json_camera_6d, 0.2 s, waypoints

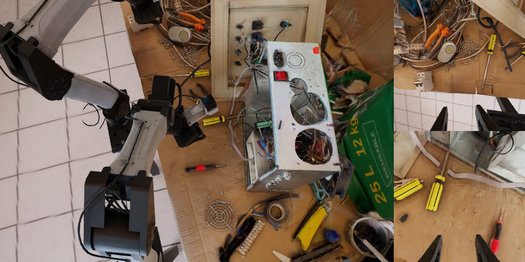R 5 0 782, 56 16 81, 43 78 -45, 41. L -111 -315 726, 22 2 97, 29 95 -9, 35. Camera 817, 0 -35 -94
{"right": {"position": [0.005, 0.000, 0.782], "rotation": [0.711, -0.601, -0.366, 0.430, 0.783, -0.450], "gripper": 0.041}, "left": {"position": [-0.111, -0.315, 0.726], "rotation": [0.932, -0.299, -0.207, 0.287, 0.954, -0.089], "gripper": 0.035}}

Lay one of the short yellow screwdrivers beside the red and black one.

{"right": {"position": [0.002, -0.015, 0.793], "rotation": [0.584, -0.803, -0.121, 0.661, 0.556, -0.504], "gripper": 0.042}, "left": {"position": [-0.111, -0.318, 0.725], "rotation": [0.932, -0.290, -0.216, 0.282, 0.957, -0.066], "gripper": 0.035}}
